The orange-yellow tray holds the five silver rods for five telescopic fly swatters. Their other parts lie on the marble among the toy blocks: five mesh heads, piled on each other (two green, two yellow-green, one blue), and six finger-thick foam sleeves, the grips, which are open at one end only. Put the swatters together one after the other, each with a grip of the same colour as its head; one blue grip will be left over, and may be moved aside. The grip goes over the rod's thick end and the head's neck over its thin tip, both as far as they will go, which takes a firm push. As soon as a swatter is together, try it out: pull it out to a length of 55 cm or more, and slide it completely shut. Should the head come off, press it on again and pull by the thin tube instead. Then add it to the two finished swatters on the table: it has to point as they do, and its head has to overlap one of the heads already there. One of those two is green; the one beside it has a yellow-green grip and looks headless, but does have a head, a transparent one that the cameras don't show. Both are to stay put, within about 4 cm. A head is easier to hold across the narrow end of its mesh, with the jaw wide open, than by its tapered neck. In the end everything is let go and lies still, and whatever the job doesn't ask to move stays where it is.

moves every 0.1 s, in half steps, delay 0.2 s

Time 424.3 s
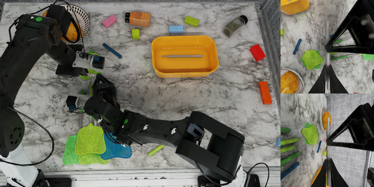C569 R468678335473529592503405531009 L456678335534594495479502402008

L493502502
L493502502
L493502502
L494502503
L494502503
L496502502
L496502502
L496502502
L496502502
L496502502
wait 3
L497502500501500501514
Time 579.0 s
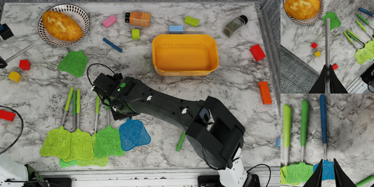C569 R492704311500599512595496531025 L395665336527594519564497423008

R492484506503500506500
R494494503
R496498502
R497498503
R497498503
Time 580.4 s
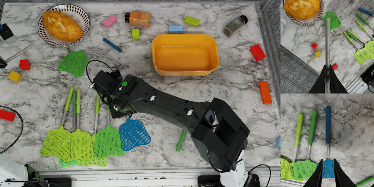C569 R489701312494599515595501533025 L395665336527594519564497423008

R503570506497504494500
R507562501497504494500
R513556498495502493500
R515550495494502492500
R520548494494502492500
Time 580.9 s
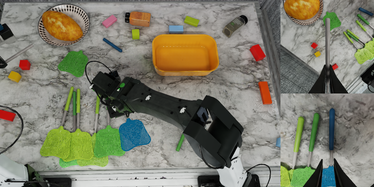C569 R487706314492598516595502532025 L395665336527594519564497423008

R521544492493502490500
R522542491493502490500
R519540491493502490500
R519540491493502490500
R519536491494502492500
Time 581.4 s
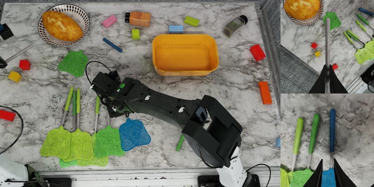C569 R487707314492598516595502532025 L395665336527594519564497423008

R514524494495502493500
R506508497
hold
hold
R500502500500500500475
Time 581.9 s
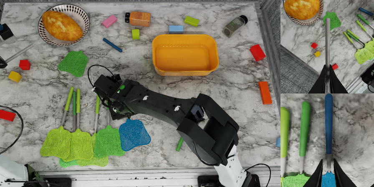C569 R489711313496599514595500532025 L395665336527594519564497423008

R500502500500500500475
R501502499500500500491
R501502499500500500492
R501502499500500500492
hold
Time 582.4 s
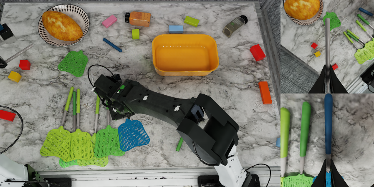C569 R489711313496599514595500531009 L395665336527594519564497423008

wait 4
R501496499
R503492500
R501482499
R500470500500502500492
R493466490500512500492
R484462482500522500492
R471462476501536499492
R458466472504544501492
R464482477504538501492
R481498485504530498492
R493504499503520497492
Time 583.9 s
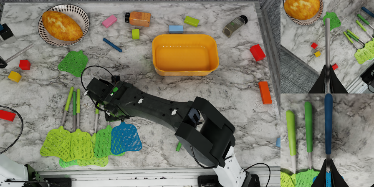C569 R484709308498599513599501514009 L395665336527594519564497423008

R493504507504512498492
R493498510506506500492
R492498509506504500492
R492498509
R492498509
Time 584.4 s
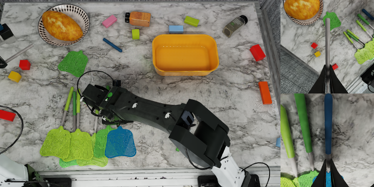C569 R484711306500599512600499506009 L395665336527594519564497423008

R493498510
R493498510
R493498510
R495498509
R495498509
R495498506
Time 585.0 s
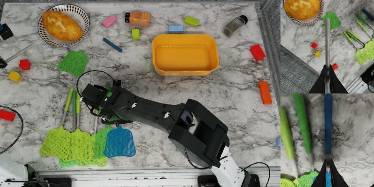C569 R484711307501599513600499504009 L395665336527594519564497423008

R494498503
R497498500
R497498497
R497498497
hold
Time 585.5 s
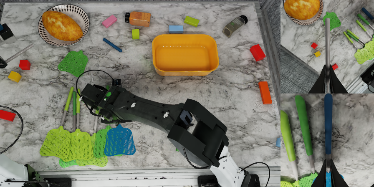C569 R484711308501599515600498504009 L395665336527594519564497423008

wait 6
R499498499499498501520
R499498499499498501520
R500498497499498501516
R504498496
R505498494
R507498495
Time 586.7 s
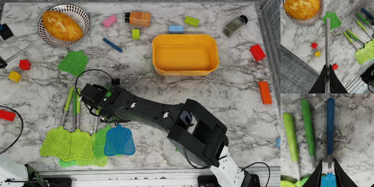C569 R483711308500599516600500504027 L395665336527594519564497423008

R507498495
R507498495
R507498495
R507498498
R504488498
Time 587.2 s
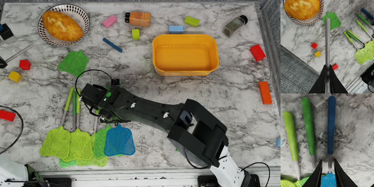C569 R483711308500599515600500505027 L395665336527594519564497423008

R504480498
R504460498
R504442498
R497434503
R490430507505500507500
R497438506506490508500
R509450503506478508500
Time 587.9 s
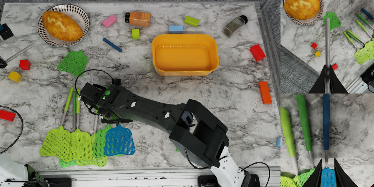C569 R485707307503599512600496505028 L395665336527594519564497423008

R531454493510448510500
R548458487513422512500
R557454485515398519500
R551446495517382526500
R547444497515372531500
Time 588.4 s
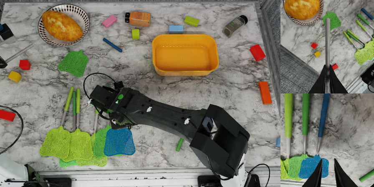C569 R496702301498599513593497537028 L395665336527594519564497423008

R542448493514366532500
R543454486511362532500
R549458477508360532500
R553458470505358532500
R558458461501356531500
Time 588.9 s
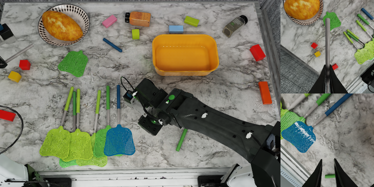C569 R512695300476597505543506590028 L395665336527594519564497423008

R567470451495356528500
R576480442491358527500
R578502442487368526500
R583524443485378525500
R569532449485404519500
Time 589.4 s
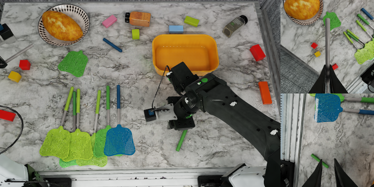C569 R528692296471593479465510593028 L395665336527594519564497423008

R552528456488428516500
R528514466492454512500
R516506477493474507500
R509500484493488505500
R509500487492494500500
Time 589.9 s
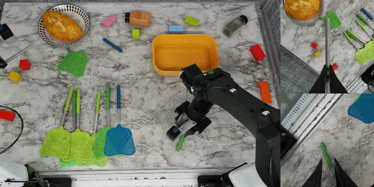C569 R536698291476590464428509569028 L395665336527594519564497423008

R507500487490498499500
R507500487491500497500
R505498488493502499500
R504498493
R501498496
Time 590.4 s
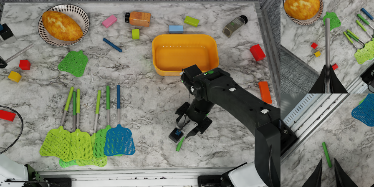C569 R537698290477590462426510567028 L395665336527594519564497423008

hold
hold
hold
hold
R495514493499498501500
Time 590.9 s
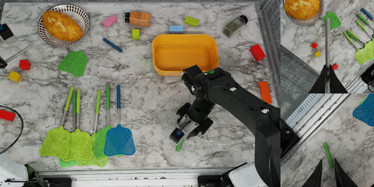C569 R538698289477589461426511567028 L395665336527594519564497423008

R495528487
R495550482500494500500
R491566483504490501500
R486564492507488504500
R485556502510490504500
R485540513512492505500
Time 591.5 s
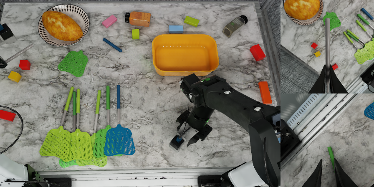C569 R539706282481587455425516564028 L395665336527594519564497423008

R485534513512492505500
R495530509508492500500
R503524506508494497500
R500512511510496498500
R498510514510496498500
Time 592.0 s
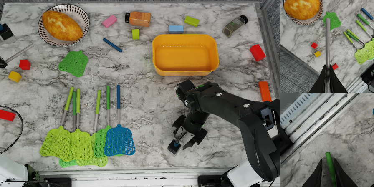C569 R537711282479587455423513562028 L395665336527594519564497423008

R499510513510496498500
R499510513510496498500
R499510513510496498500
R499510513508496500500
R499508513508496500500
R499508513508496500500
R499510513508496500500
R499508513508498500500
R499508513508498500500
R499508513508498500481
R499508513508498500481
R502508510507498498490
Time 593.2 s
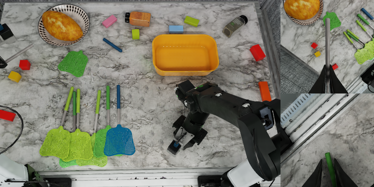C569 R536711282479587456422512562019 L395665336527594519564497423008

R502506507506498497500
R502506507
R502506507
R502506507504498498506
R502506507
R502506507
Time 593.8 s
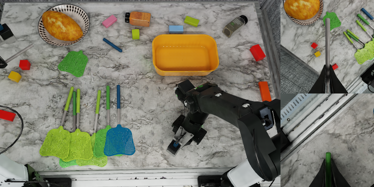C569 R536711283479588457422511562013 L395665336527594519564497423008

R502506507
R502506507
R502506507
R502506507
R502506507
R502506507
R502506507
R502506507
R502506507
R502506507
R502488507509504503500
R500470508512508508500
R494432516523522519500
R485396522531534531500
R465388541540550542500 L517504499501508501492
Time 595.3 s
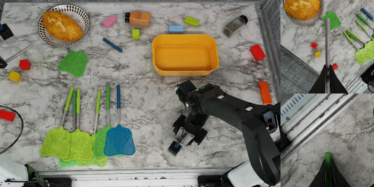C569 R536709284476590463422505563013 L395665336527594519564497423008

R444396554543560551500 L535508500503514500492
R424424574547564552500 L578516498503532500492
R409436598554570553500 L617518500507550501492
R398436618567570551500 L650516500511564502492
R396428638577576547500 L660516501514570502492
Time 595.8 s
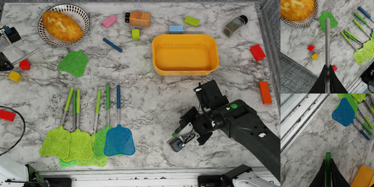C569 R529693293449586507449464578013 L405669336530595513554494416008

R400416655588580543500 L660520504516572501492
R403402666596584540500 L659524505515572498492
R411396666598584536500 L656524503514570497492
R417386660599580532500 L653528503511566494492
R423382636585568529500 L634530499505552494492
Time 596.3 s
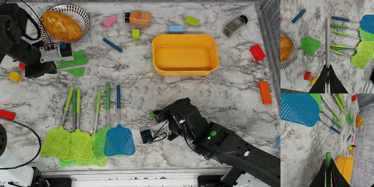C569 R511691311452565559479426564013 L439673335533594503509500400008

R421370618573554533500 L617528500504538496492
R434376586555538535500 L581510504504520496492
R453400557537524531500 L555498508507510495492
R474426534522514523500 L530494512504502496492
R481442523515508519500 L515498511
